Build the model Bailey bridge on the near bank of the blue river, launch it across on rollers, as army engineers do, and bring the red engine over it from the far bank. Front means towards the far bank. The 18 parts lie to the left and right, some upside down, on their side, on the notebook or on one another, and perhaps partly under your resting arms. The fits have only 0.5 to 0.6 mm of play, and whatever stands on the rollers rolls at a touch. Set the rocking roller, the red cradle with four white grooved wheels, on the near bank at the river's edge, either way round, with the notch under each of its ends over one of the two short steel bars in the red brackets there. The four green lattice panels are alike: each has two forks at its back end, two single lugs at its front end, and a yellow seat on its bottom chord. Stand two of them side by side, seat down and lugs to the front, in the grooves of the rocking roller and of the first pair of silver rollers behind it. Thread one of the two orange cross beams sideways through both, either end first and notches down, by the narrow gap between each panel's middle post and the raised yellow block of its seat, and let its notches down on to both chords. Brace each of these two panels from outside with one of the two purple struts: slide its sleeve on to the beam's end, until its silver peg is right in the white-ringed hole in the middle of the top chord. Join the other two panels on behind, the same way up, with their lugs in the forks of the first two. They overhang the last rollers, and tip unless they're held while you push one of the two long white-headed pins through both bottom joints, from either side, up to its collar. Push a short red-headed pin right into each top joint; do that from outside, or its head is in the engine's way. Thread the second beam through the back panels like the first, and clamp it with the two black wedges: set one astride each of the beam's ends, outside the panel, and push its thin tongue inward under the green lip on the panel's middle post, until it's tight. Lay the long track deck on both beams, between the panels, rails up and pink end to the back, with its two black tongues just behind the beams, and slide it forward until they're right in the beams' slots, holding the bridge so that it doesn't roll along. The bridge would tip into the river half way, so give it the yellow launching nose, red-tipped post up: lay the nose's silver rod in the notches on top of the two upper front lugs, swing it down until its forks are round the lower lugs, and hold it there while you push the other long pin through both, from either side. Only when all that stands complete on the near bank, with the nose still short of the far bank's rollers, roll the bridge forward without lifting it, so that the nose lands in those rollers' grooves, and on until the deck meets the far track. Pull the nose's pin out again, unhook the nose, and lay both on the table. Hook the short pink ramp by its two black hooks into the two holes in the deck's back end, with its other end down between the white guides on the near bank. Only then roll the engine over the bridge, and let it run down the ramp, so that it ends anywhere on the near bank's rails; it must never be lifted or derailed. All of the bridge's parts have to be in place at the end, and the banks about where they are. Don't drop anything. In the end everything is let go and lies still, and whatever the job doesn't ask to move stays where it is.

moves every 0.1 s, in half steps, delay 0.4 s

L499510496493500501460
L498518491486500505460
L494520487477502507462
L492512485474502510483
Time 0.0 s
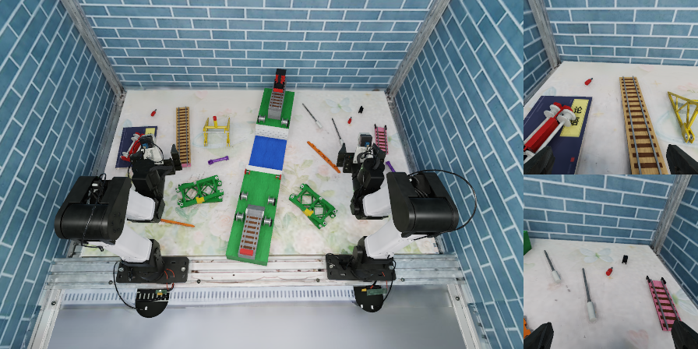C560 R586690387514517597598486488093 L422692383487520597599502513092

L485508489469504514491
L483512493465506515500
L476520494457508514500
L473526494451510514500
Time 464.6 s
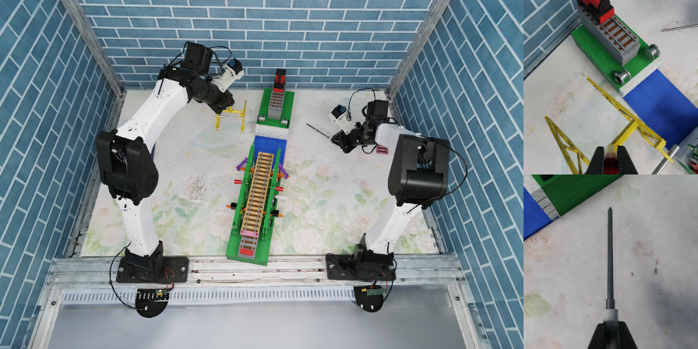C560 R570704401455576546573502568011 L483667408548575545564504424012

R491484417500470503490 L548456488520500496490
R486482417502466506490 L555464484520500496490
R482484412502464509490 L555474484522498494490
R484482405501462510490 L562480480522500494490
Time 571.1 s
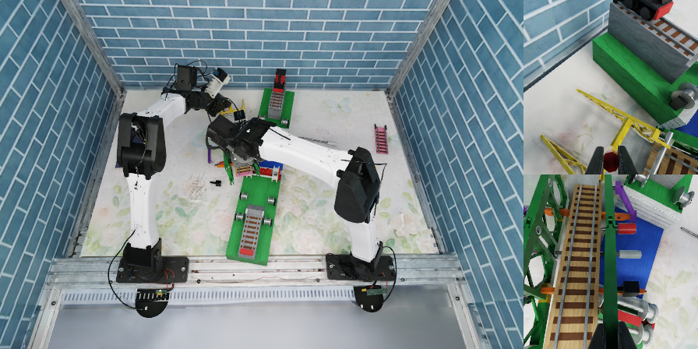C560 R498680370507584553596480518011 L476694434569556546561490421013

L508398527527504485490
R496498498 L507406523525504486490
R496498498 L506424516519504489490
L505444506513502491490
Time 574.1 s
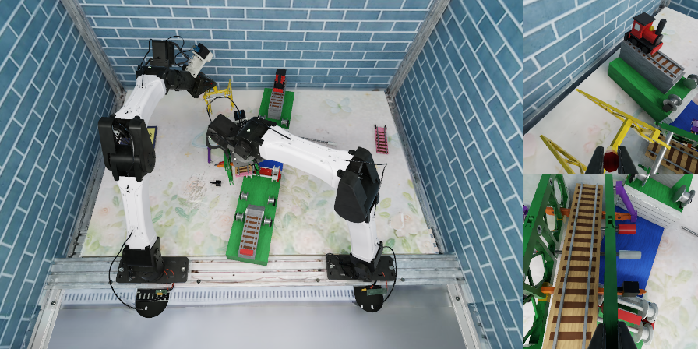C560 R498680370507585553596481518011 L464672435568554550562493422013

L452504476495504507490
L446508475494504508490
L442516473494504508490
L453514477495504507490
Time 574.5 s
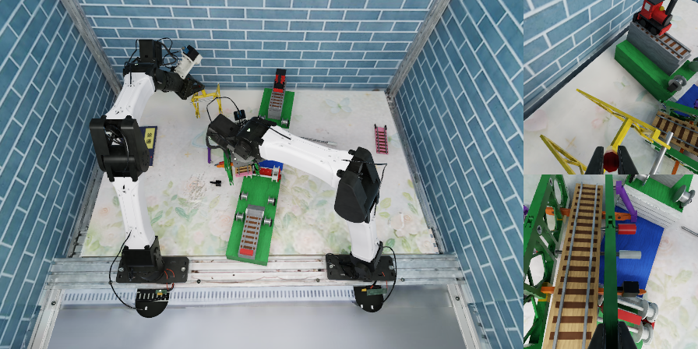C560 R498680370507585553596481518011 L454674432565559548564492424013

L446524478494502508490
L445534476491502508490
L462532478492502507490
L466544482491500508490
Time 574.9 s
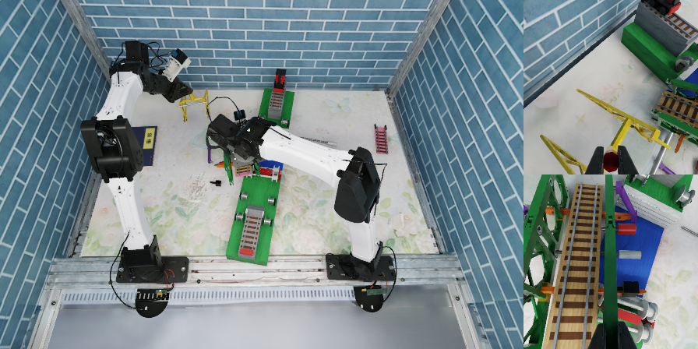C560 R498680370507585553596481518011 L444675429561564547565493424013

L473554484489500509490
L479544489492500509490
L485546492492500507490
L488550492491500505490
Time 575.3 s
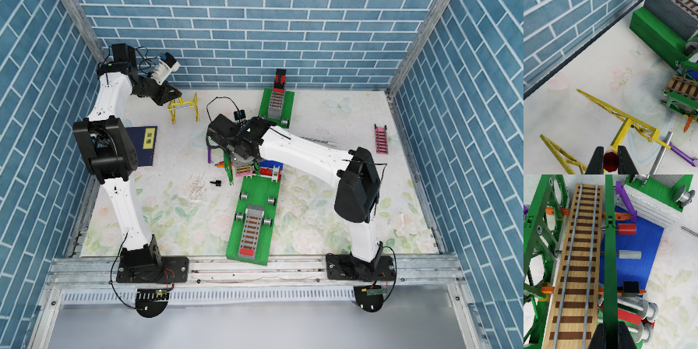C560 R498680370507585553596481518011 L435678427559566547566494425013

L490544495493500504490
L496542498495502504490
L499542498
L499542498
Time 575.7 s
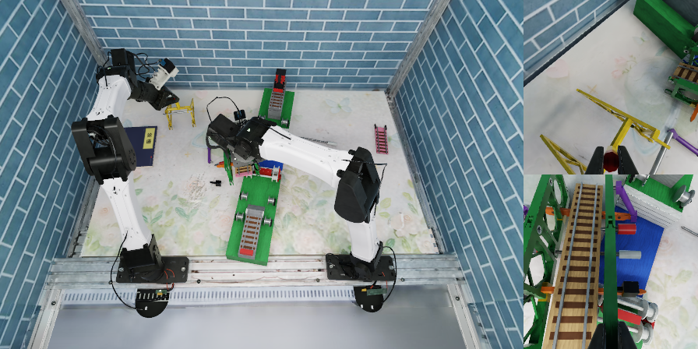C560 R498680370507585553596481518011 L433682425556569545567494426013

L500540500
L500536500
L500538500
L502540496493500501490
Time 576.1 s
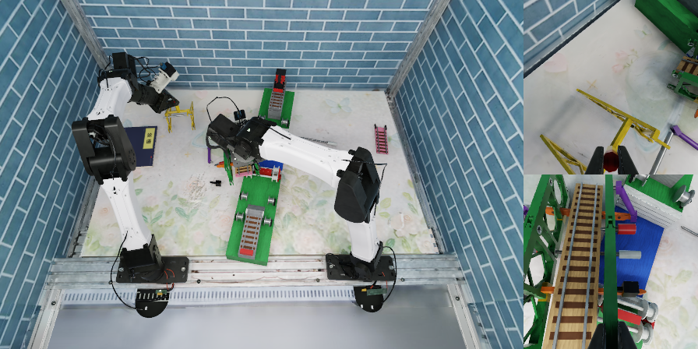C560 R498680370507585553596481518011 L432686425555570544567494426013

L502536496493500501490
L500532497494502500490
L502530496494502500490
L502528496494502500490
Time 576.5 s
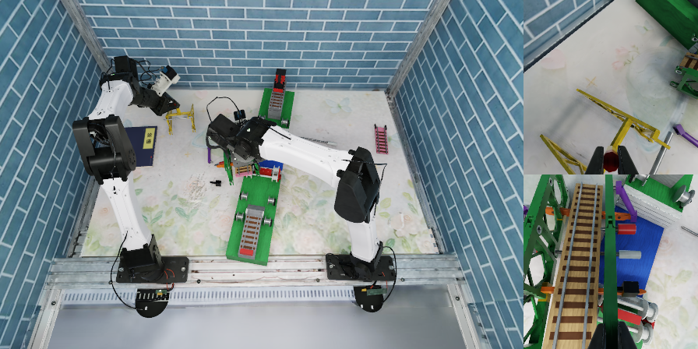C560 R498680370507585553596480518011 L432688424555571544567494426013

L502528496494502500490
L502528496494502500490
L502528496494502500490
L502526496493500498490
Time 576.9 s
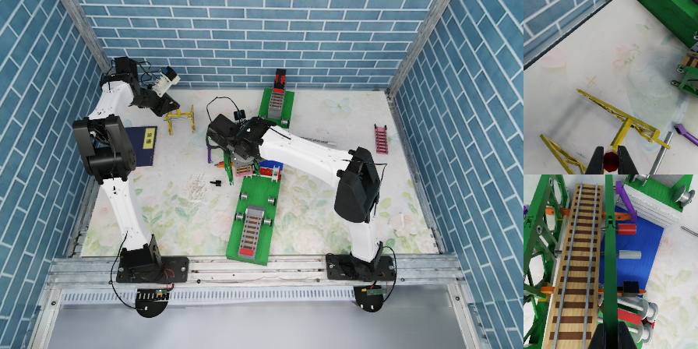C560 R498680370507585553596480518011 L432689424555571544567494426013

L502524499494500500490
L502522499
L502520499
L502516499
L500508500
hold
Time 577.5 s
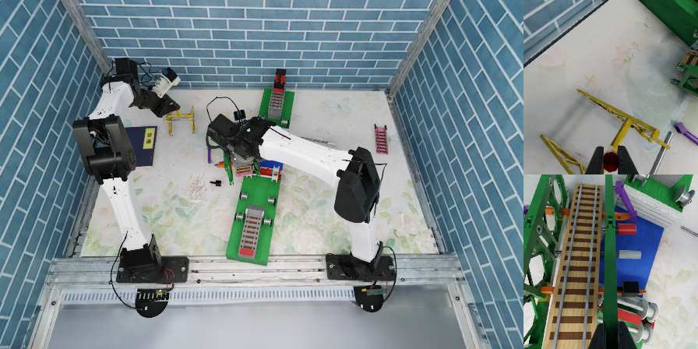C560 R498680370507585553596480518011 L432690424555571544567494426013

hold
hold
L498508504
L497516505503500500490
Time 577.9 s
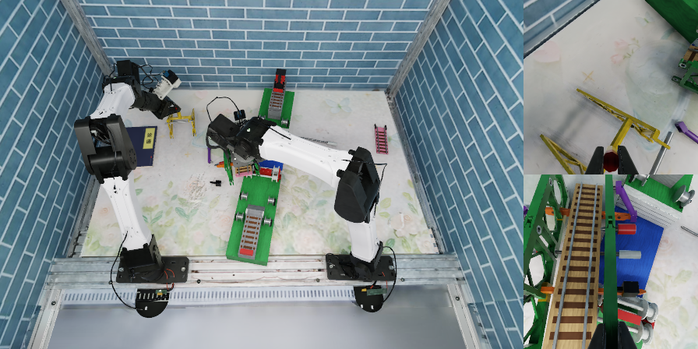C560 R498680370507585553596480518011 L432692424555572542567492426013

L498520507
L498520504
L498518504
L498516501
L498516501500500500490
L500516500
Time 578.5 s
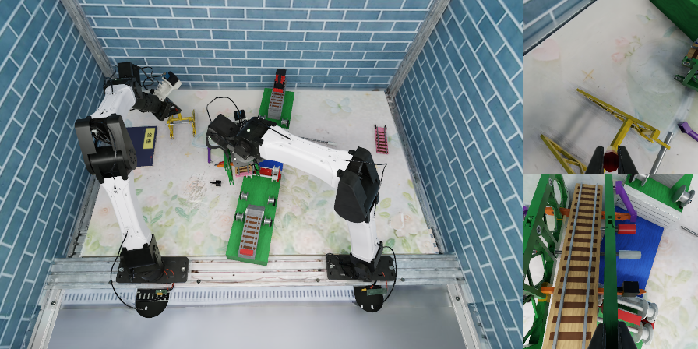C560 R498680370507585553596480518011 L432695424555572542567492426013

L498508501
L500506500
hold
hold
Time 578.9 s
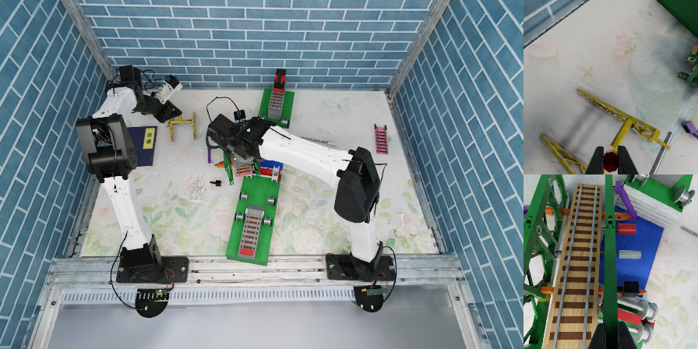C560 R498680370507585553596480518011 L432697424555572542567492426013

hold
hold
L499502498497500500520
L500502497497500500520
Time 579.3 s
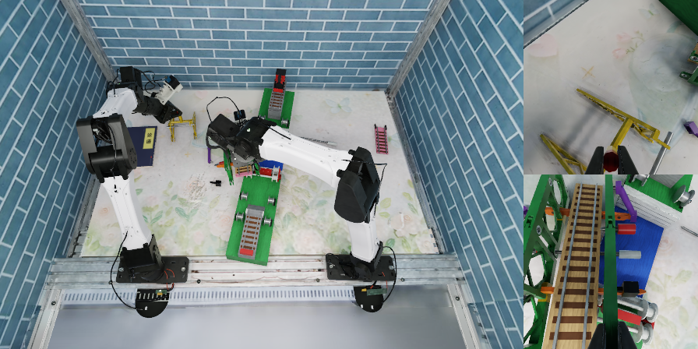C560 R498680370507585553596480518011 L432698424555572543567493426013

L500502497497500500517
hold
hold
hold
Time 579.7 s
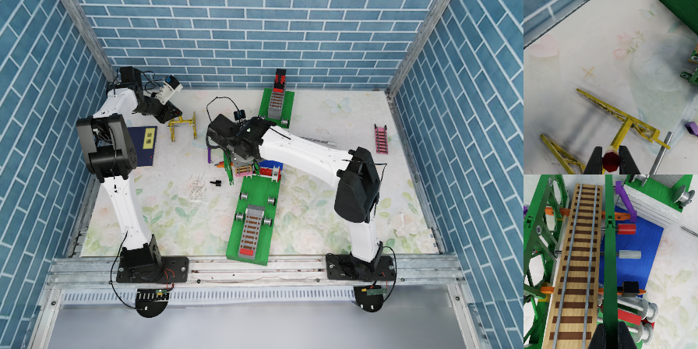C560 R498680370507585553596480518011 L432698424555572543567493426023

L500498500
L500494500
L500490500
L499486498
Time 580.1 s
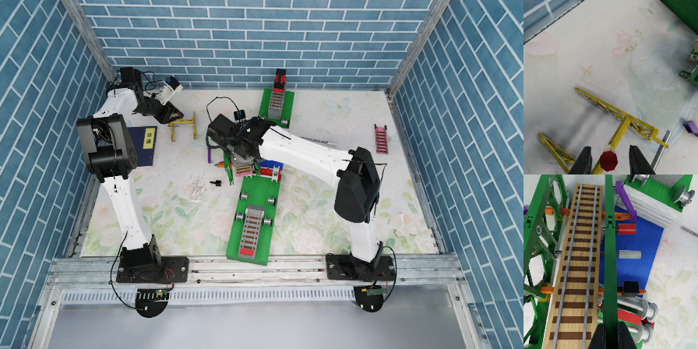C560 R498680370507585553596480518011 L432699424555572542567492426031

L495472494500500500500
L491458489
L483434483497498500500
L476416476493496498500
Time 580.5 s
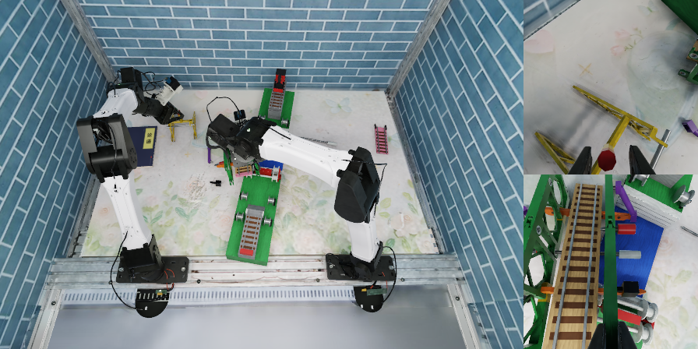C560 R498680370507585553596480518011 L432699423555572541567491426031

L488404468485490498500
L503402460476486497500
L526418448466480498500
L537428442459474499500
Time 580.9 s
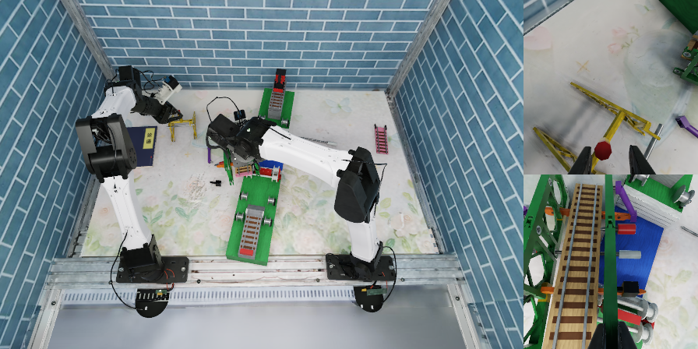C560 R498680370507585553596480518011 L431696422556573539567488426031

L556448433453470501500
L563450432454466503500
L566458429457462506500
L564458431460460509500
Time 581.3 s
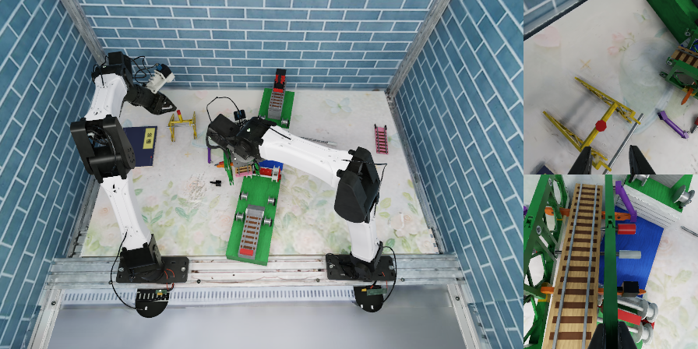C560 R498680370507585553596480518011 L430685419553577535571481433031

L564464433462458512500
L566476432462456514500
L542482448472464511500
L540488449475464514500
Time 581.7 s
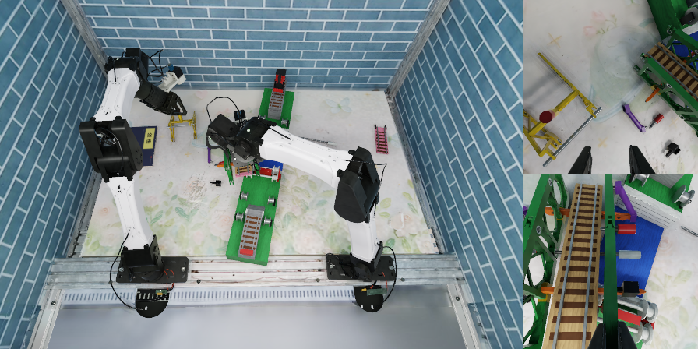C560 R498680370507585553596480518011 L441683411549585522579468448031

L545490448476462515500
L534486457482466513500
L546486452482466516500
L550490451482464519500
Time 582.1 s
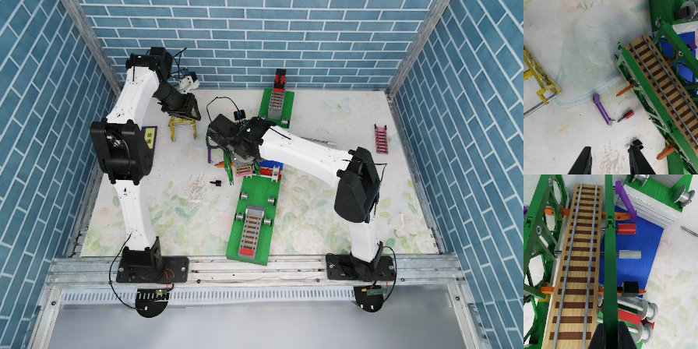C560 R498680370507585553596480518011 L452682404541590513587465466031

L537490457485466516500
L540492457488468516500
L529494464490468516500
L526494466490470516500
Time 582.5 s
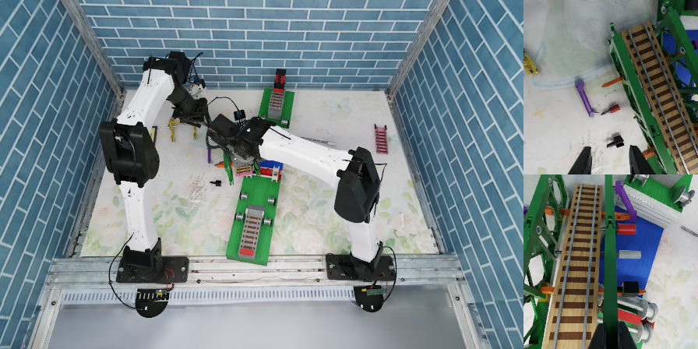C560 R498680370507585553596480518011 L460685398533594507593468482031

L519490473493474514500
L514494477495478512500
L508496482496480511500
L507498486498482513500
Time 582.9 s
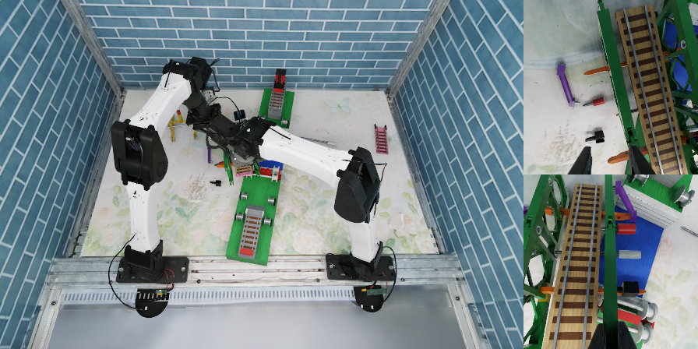C560 R498680370507585553596480518011 L468687393526597503597474496031

L508500485496484511500
L508502485496486511500
L504502489497490508500
L503504492497490508500
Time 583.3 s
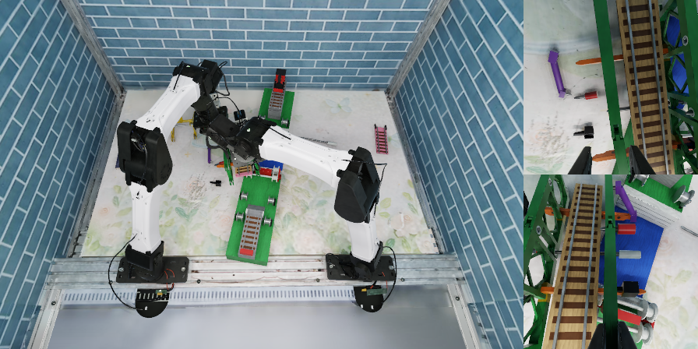C560 R498680370507585553596480518011 L472688391521598502598479505031

L505508493497490508500
L503506495498492507500
L502502496500494506500
L497498497500494506500
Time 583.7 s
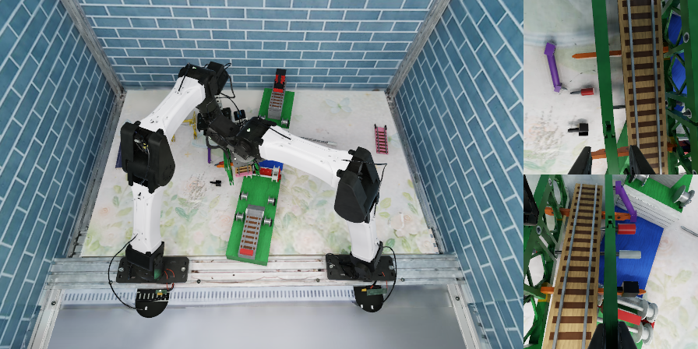C560 R498680370507585553596480518011 L474688389519598501598481509031

L496498498500496506500
L496498498501496504500
L497498497
L497498497
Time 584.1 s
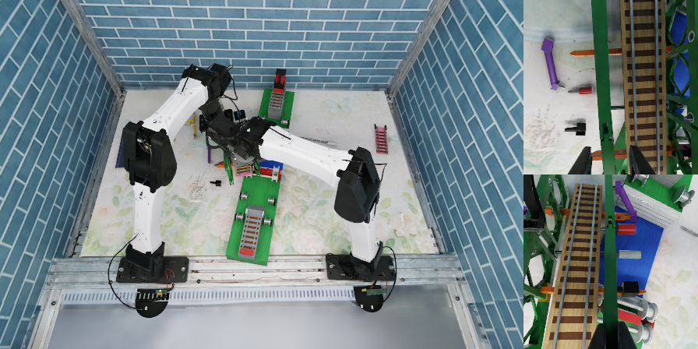C560 R498680370507585553596480518011 L475689389517598500598483512031

L499498496
L499498496
L497498497
L497498497
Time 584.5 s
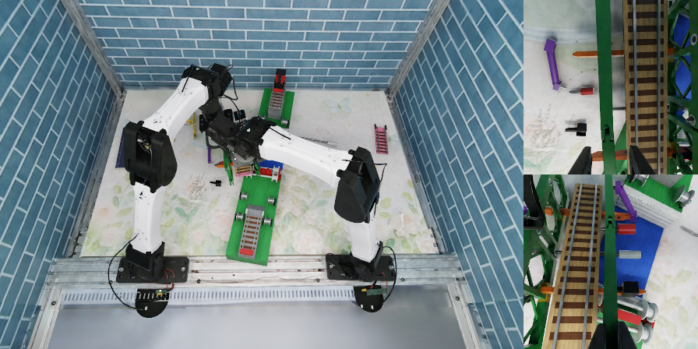C560 R498680370507585553596480518011 L475689389516599501598484513031

L497498497
L499496498
L499494498
L500494500
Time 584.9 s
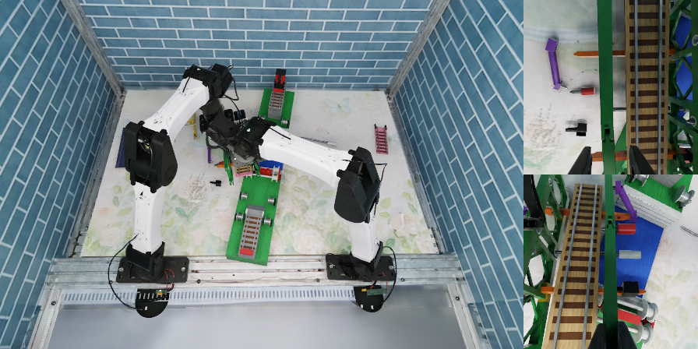C560 R498680370507585553596480518011 L475689389515599501598485513031

L500494500
L500494500
L500494500
L503502503503500497493
L507510505505500496493
L508512509505500496500
L509514511505500496500
L508512509506500498500
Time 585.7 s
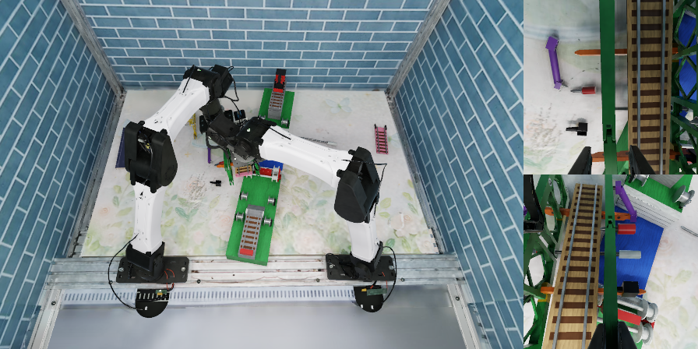C560 R498680370507585553596480518011 L475690388515599500598485514030

L507514505
L507512502
L508508503503500497500
L507504505
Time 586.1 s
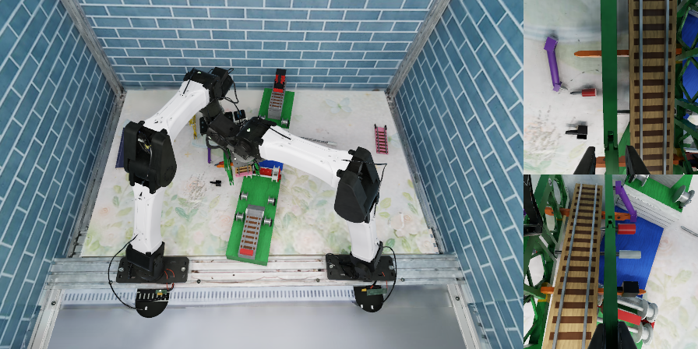C560 R498680370507585553596480518011 L475692388515599501598485514025

L507500508
L507500505
L505500503
L505500503
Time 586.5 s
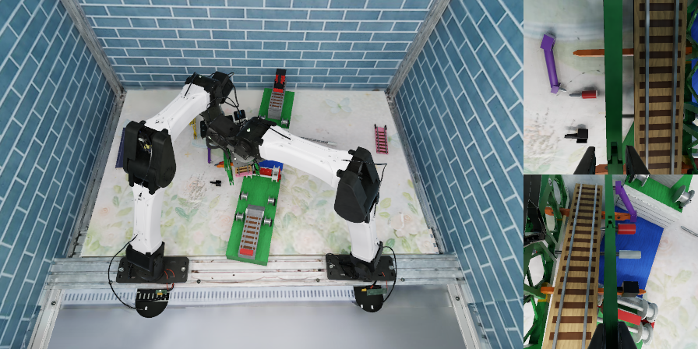C560 R498680370507585553596480518011 L475695388515599500598485513025

L505500503
L505498503
L504498502
hold
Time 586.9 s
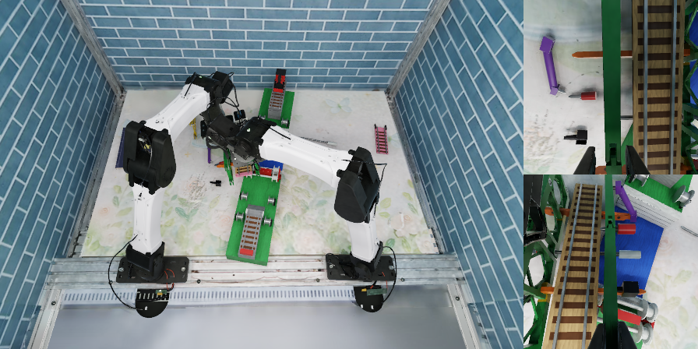C560 R498680370507585553596480518011 L475695388515599501598485513025

hold
hold
L500500500500500500475
L500500500500500500475
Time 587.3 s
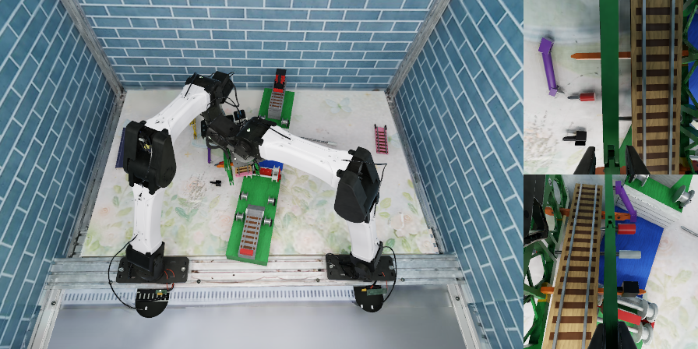C560 R498680370507585553596480518011 L475695388515599501598485513025

L500500500500500500490
L500500500500500500490
L500500500500500500490
hold
hold
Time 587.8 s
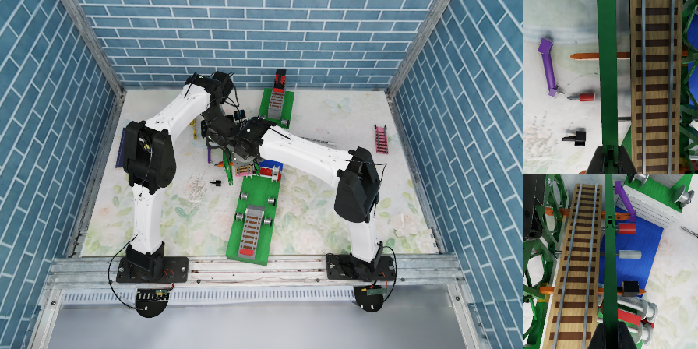C560 R498680370507585553596480518011 L475695388515599501598485514012

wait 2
R502500499 L499498498
R504498499499500498490 L500496497
R503494497 L499492496
R502490499 L499490496
R498486501501500502490 L497486497498500501490
R494482502502502506490 L497482497
R494480502504502507490 L499478498497502503490
R496478501505502509490 L501478502
R497478500505502509490 L503480503
R499480496505502509490 L504486502497502503490
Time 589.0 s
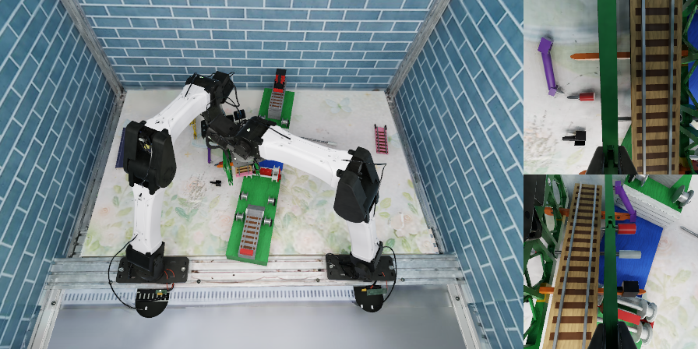C560 R498680370508585553596480518011 L475695388515599501598485514012

R502480493505502509490 L506486500494502502490
R505480493505502509490 L507486502494502502490
R506482492505500509490 L508488501496504501490
R503484492504500510490 L507488499496504501490
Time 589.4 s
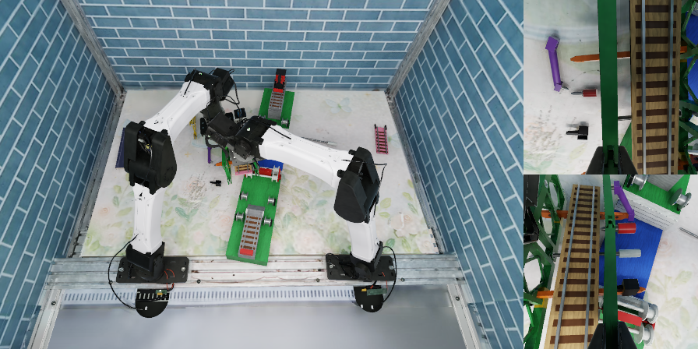C560 R498679371507584554597482516011 L475692388513599501598487514012

R503484492504500510490 L506488500
R502482493505500509490 L507488502
R501482492506500510490 L510488505500502500490
R502482490509502511490 L512486508503502500490
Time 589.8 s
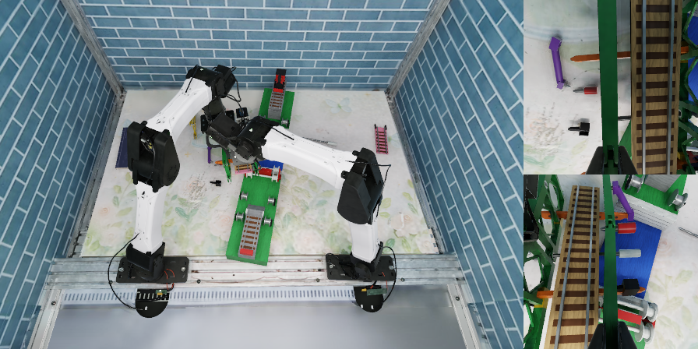C560 R498678370505583555598484514011 L475690389511599500598489513012

R502482487511500509490 L511484504506502500490
R501480486511500509490 L510482502508502501490
R498480486514500509490 L507482499510500502490
R497476484515500511490 L504476499513500502490
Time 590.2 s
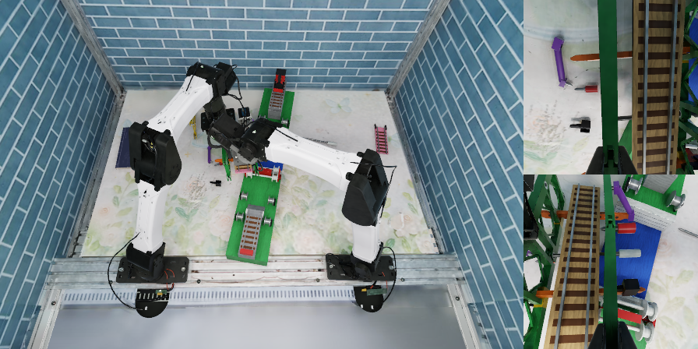C560 R499677370504582557598487513011 L475688389510599500599490513012

R495472486516498512490 L502468499517500501490
R495464488517500514490 L501458502520500499490
R495462491520500514490 L501454504523498499490
R496464493520500514490 L501456504521500500490
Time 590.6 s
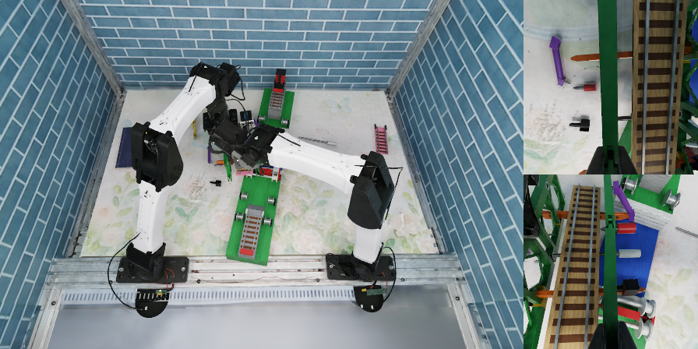C560 R500677368504580560598487511011 L477688388508600500599492511012

R497470497516500512490 L504466505516500500490
R497472497515500511490 L504470505516500500490
R496472495516500510490 L503470503516500500490
R496472493515498508490 L502468499514500498490
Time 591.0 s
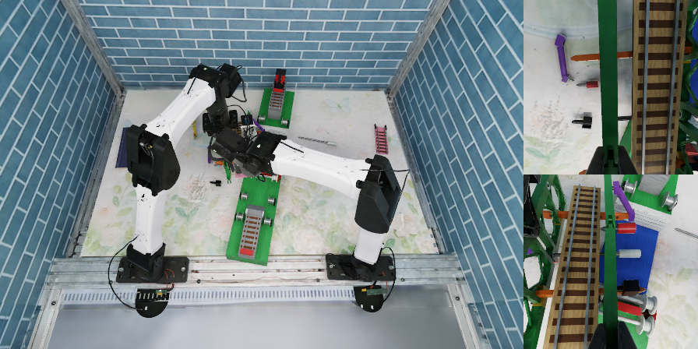C560 R500676365502577564599489511011 L476685386506600505599494510012

R499470493514498509490 L502466499514500498490
R500472497511498509490 L503470503513500497490
R499476498509498508490 L504476505510500496490
R498478501508498506490 L504480505507500496490
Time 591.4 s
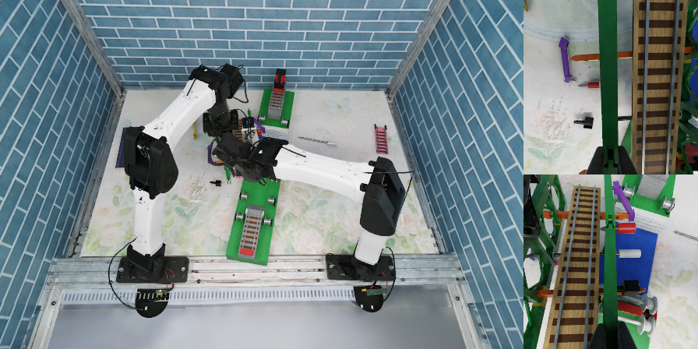C560 R500676364501574567599490510011 L477684385504599509599495509012

R498478501508498506490 L502480506507500496490
R498478501508498506490 L502480506507500496490
R498478501507498505490 L502480506507500496490
R497478500507498505490 L504484505506500498490
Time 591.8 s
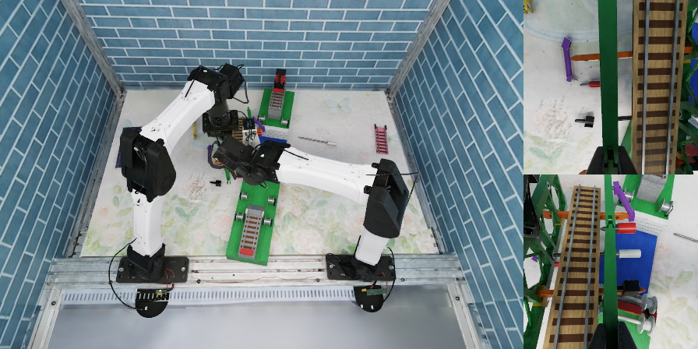C560 R500675363500573569599491510011 L476682385504599512599495510012

R497484500 L504490505
R496490501 L504496505
R496494501 L504500505
R494494502 L504500505
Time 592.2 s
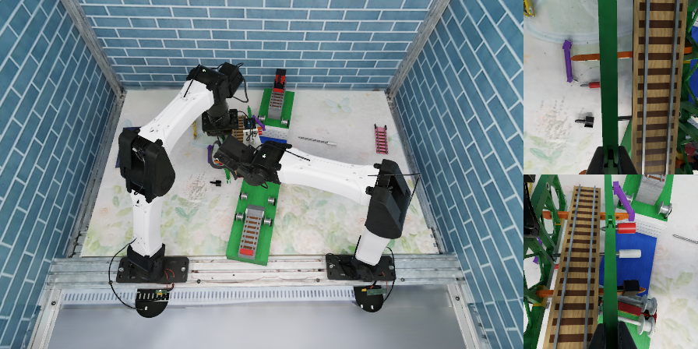C560 R500674363499571570599492510011 L476680385504599514599495510012

R496494501 L503500503
R496496501 L503502503
R494496500 L503504503
R494498500 L503504503
